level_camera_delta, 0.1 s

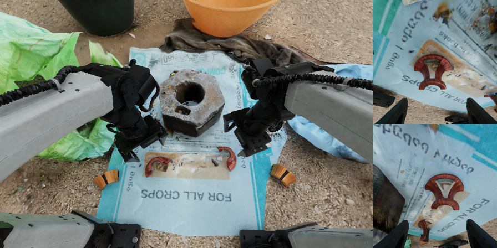R 126 470 195, -25 97 -5, 38 5 -92, 75. L -115 470 171, 15 98 -16, 81 -3 58, 75. Camera 571, -2 88 47, 100 2 0

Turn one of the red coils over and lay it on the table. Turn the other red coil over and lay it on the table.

R499503490494501500499 L501502491495500500499
